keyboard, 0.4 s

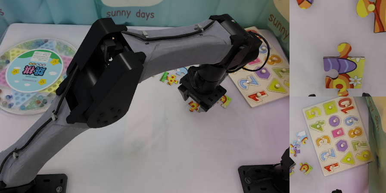R 387 227 344, -1 90 45, 100 0 1, 0. L 157 506 278, -1 100 -1, 69 0 -73, 50. Camera 533, 3 86 51, 100 -3 0

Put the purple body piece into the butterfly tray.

R> f1 w1
